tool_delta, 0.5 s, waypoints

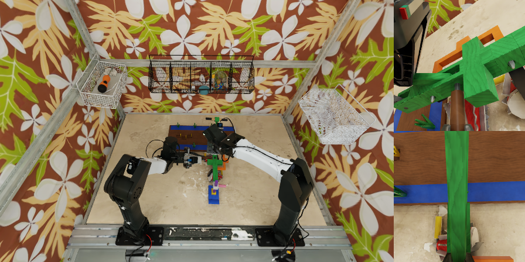R 102 726 486, -3 82 57, 100 6 -4, 9. L 32 760 441, 95 27 15, -4 58 -81, 13. Camera 874, 1 78 63, 100 -1 0

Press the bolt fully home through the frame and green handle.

R491511506494496496491 L495501492501497500487
